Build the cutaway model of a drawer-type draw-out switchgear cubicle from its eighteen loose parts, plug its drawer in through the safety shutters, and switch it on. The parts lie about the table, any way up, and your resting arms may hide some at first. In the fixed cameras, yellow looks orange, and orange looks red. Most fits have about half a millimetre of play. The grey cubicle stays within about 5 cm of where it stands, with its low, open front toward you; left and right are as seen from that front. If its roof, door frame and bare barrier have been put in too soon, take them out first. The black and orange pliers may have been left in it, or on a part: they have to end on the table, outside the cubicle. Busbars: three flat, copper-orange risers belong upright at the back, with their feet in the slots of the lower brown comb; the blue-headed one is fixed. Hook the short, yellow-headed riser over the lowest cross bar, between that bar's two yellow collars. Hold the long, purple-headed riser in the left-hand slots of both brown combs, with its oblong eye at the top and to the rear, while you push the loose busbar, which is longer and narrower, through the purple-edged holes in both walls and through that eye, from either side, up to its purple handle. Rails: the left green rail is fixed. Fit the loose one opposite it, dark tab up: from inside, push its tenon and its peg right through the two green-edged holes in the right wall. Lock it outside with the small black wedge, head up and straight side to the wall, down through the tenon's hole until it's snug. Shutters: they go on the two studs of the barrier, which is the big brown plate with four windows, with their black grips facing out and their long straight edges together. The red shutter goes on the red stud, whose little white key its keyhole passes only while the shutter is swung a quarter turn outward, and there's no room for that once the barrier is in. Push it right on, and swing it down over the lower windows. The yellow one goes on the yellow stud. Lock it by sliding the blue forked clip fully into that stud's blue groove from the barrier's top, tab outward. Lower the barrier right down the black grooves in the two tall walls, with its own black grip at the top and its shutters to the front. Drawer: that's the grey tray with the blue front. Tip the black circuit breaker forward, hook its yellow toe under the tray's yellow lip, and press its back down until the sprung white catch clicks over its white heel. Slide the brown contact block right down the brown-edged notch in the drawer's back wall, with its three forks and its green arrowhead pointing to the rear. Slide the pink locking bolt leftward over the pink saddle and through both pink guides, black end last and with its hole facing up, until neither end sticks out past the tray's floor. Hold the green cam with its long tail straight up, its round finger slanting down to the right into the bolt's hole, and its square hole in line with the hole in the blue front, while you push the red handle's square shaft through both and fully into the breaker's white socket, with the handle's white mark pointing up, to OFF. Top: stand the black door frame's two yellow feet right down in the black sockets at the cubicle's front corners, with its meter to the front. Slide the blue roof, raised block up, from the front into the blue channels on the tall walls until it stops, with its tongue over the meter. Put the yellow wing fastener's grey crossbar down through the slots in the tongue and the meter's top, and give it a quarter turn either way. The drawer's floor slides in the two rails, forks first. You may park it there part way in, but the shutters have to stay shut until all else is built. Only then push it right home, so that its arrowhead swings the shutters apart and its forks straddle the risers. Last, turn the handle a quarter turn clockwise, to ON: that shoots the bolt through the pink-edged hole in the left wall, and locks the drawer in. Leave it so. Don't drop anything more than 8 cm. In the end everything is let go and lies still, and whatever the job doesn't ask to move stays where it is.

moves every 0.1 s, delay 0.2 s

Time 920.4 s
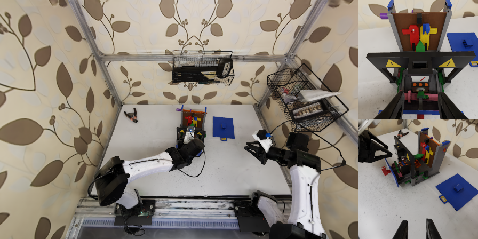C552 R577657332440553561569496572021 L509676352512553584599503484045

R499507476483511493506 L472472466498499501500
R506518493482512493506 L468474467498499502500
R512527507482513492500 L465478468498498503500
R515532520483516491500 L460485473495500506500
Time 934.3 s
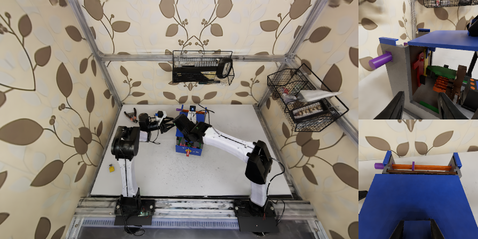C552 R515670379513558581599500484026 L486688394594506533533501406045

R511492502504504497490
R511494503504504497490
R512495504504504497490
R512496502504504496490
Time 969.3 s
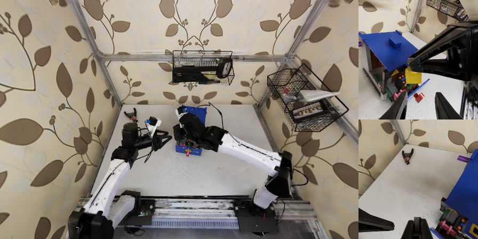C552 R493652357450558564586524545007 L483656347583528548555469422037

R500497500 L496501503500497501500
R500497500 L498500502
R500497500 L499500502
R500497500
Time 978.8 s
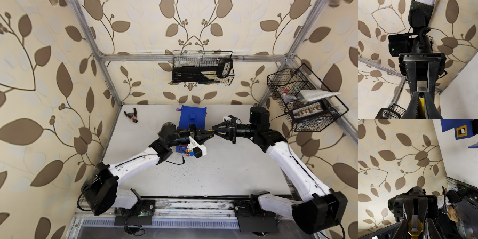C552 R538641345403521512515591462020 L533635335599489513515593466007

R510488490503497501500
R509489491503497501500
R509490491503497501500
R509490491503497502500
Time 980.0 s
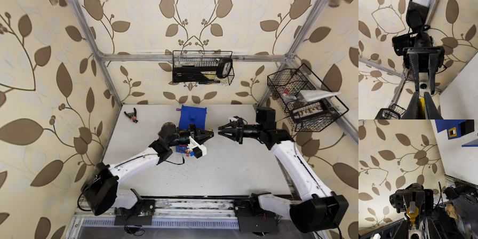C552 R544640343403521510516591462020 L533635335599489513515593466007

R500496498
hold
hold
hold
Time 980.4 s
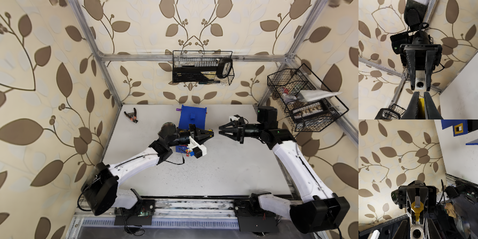C552 R544639342402520509515592464020 L533635335599489513515593466007

hold
R500504504505500500500
R500507507509500499500
R500512510515501498500
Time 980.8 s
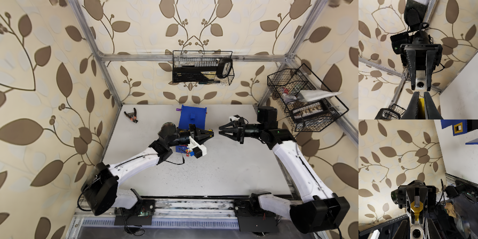C552 R544639342402520509516592464020 L533635335599489513515593466007

R500518513518501497500
R500522515520501497500
R500521517522502496500
R501522519525502495500
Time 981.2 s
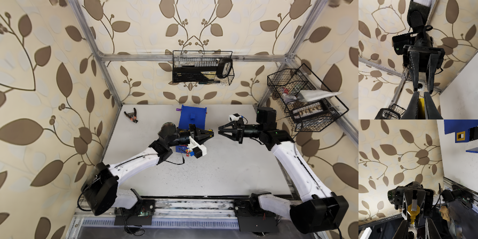C552 R544641344402519510517596478020 L533635335599489513515593466007

R501522520527503495500
R501524520528503495500
R501526521528503494500
R501525520529503494500
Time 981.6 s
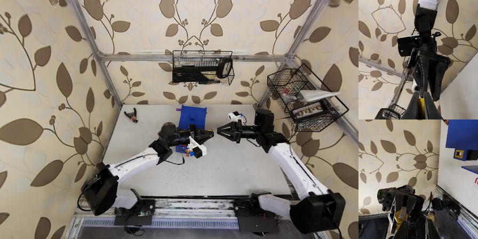C552 R544646347403519515520598501020 L533635335599489513515593466007

R501524520529503494500
R502525518529504494500 L501499508497499503494
R502525518529504494500 L503498517493499507494
R502523516529504494500 L504502526487499511494
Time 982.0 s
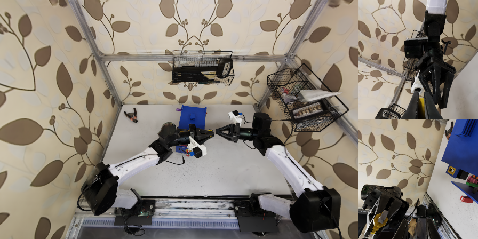C552 R544651350404519520524594526020 L533635335599489513515593465007

R502522516529504494500 L503510532482499515494
R502521514529504493500 L501524531478499518494
R503521513529504493500 L499535528474500520494
R503520511529505493500 L496539524472501519494
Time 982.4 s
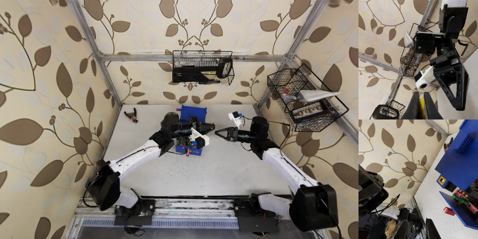C552 R544656352405517526528582550020 L535632345599500516507590456007

R503521510529505493500 L493539522471501518494
R503520509528505493500 L489536518471501517494
R503519508528505494500 L487533514471501516494
R504518506528506494500 L485530510471501515494
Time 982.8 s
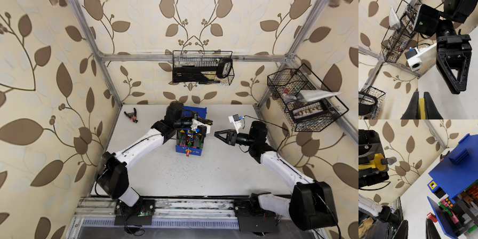C552 R545661352406515531533564569020 L534640356597520516494577436007

R504517504528506494500 L483529507470501514494
R504515503529506493500 L481528504469500513494
R504513503529506493500 L480527501469500512494
R504514501528506493500 L479524498468500510494
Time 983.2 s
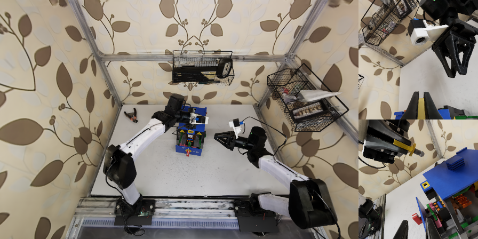C552 R546665351407511536537541583020 L530646364592536512487558420007

R505514499527507493500 L478521496468500509494
R505512498526507494500 L477521494467499508494
R505510498524507494500 L476521491467499507494
R504507501517506496500 L479523489469499506494
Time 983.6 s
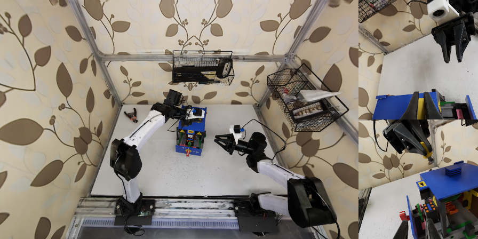C552 R547668349409506541542516590020 L524651368588547504486535407007

R503505503510505498500 L483522487473500504494
R502505504505504499500 L488519487477500502494
R502508503501504500500 L491514488482501501494
R502509503499504500500 L495510490487501499494
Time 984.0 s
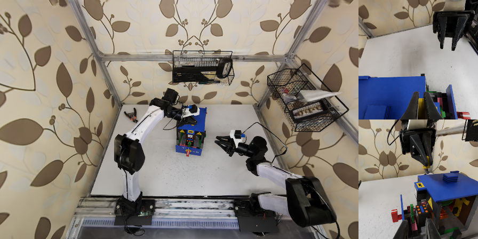C552 R547667348410502543543499590020 L518658368584553496488511401007

R502510503497504500500 L497509492491501498494
R501509503497503500500 L499508492493502498494
R501505502 L499511492494502498494
R501503501 L499512493495502498494
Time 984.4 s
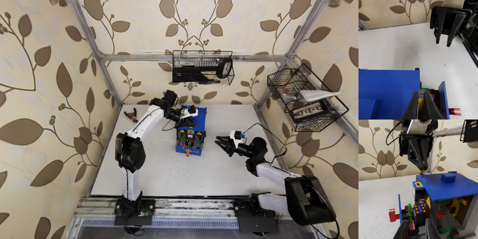C552 R548669349411502546546499589020 L517661368584554492488505401007

L500511494495502497494
L500507495496501497494
L500503495497501497494
L500502495496501497494
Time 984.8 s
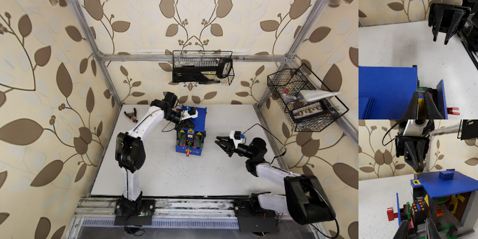C552 R548670349412503547547500588020 L517664367583554492488503401007

L500500494496501497494
L500500494496502497494
L499500495497501498494
L499499496
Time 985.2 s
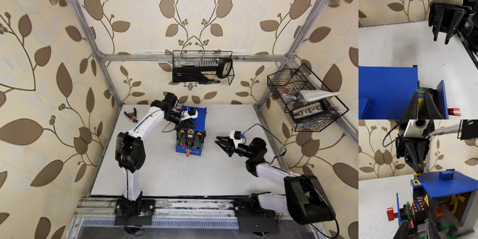C552 R548670349412503547547500588020 L517665367584553491488502401007

L499500497
L500499498
hold
hold
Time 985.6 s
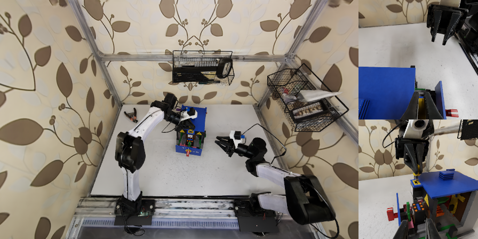C552 R548670349412503547547500588020 L517665367585552489487500401007

hold
L499501499
L499503500501501500494
L500504500
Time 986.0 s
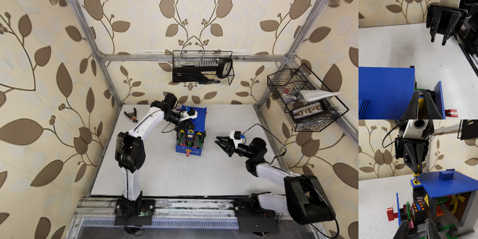C552 R548670349412503547547500588020 L517665366585552489487500401007

L500504500
L500504500
L500503501
L500503501
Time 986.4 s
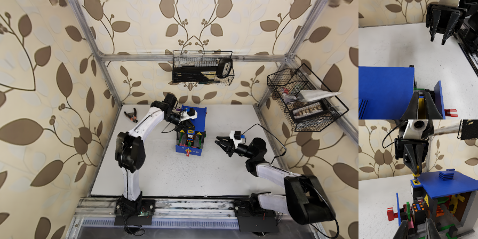C552 R548670349412503547547500588020 L517665366585552489487500401007

L500503501
L500503501
L500502502
L501501502
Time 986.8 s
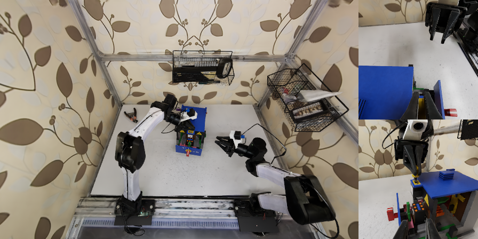C552 R548670349412503547547500588020 L517666366584552488486499401007

L501502501
L501503501
L500502500
L500501500
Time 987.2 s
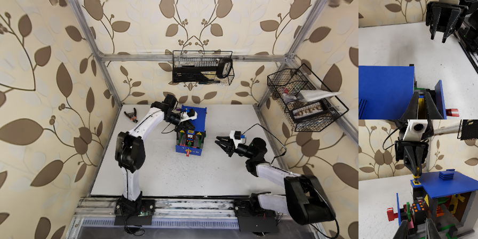C552 R548669349412503547547500588020 L517667366585552489486501401007

L500502500
L500502500
hold
L500502500
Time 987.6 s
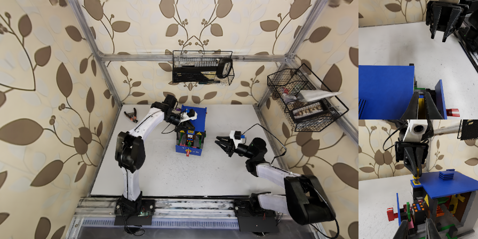C552 R548669349412503547547500588020 L517667366585552489486501401007

hold
hold
L500501500
L500502500
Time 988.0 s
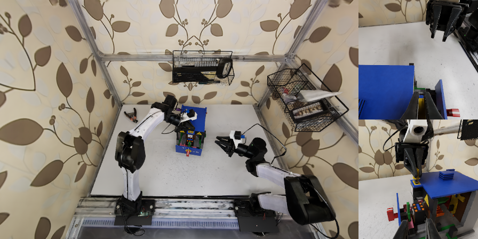C552 R548669349412503547547500588020 L517667366585552489486501401007

L500502500
L500503500
L500502500
L500502500
L500502500
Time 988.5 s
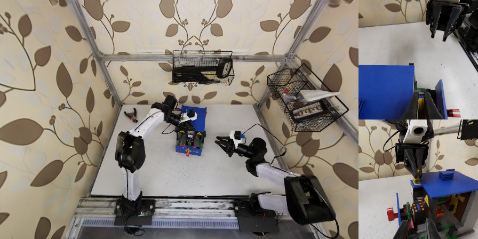C552 R548669349412503547547500588020 L517668366585552488486501401007

L500504500
L500506500
L500507500
L500507501
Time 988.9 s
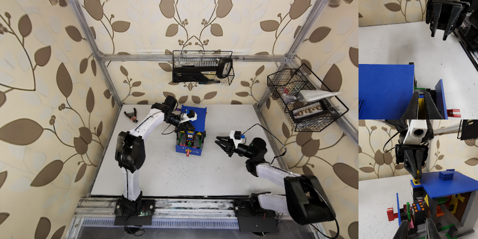C552 R548669349412503547547500588020 L517669366585552488486500401007

L500505501
L500502501
L499504501500499501494
L498507501499499502494
